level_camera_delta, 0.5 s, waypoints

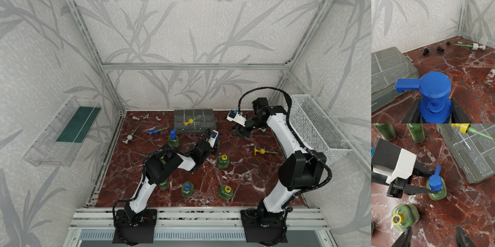R 249 661 486, -58 79 21, 41 6 91, 47. L 172 771 514, 58 18 80, 81 0 -59, 32. Camera 886, -1 77 64, 100 1 0

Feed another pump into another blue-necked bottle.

R500500500500500500499 L496506497500500500468
